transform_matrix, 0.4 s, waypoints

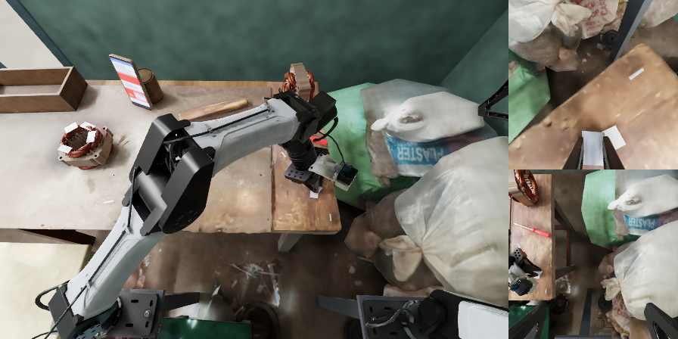R 276 -353 303, 47 0 -88, -1 -100 -1, 94. L 284 -139 10, -31 -44 -84, -80 60 -2, 19. Camera 53 6 543, 46 2 -89, 2 -100 -1
right matrix: 0.883 -0.006 0.469 0.276 -0.008 -1.000 0.002 -0.353 0.469 -0.005 -0.883 0.303; gripper: 0.094
left matrix: -0.510 -0.803 -0.309 0.284 -0.672 0.596 -0.439 -0.139 0.537 -0.017 -0.844 0.010; gripper: 0.019

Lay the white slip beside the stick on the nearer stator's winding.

right gripper: 0.095
left matrix: -0.493 -0.823 -0.284 0.287 -0.693 0.568 -0.445 -0.125 0.527 -0.023 -0.850 0.031; gripper: 0.018
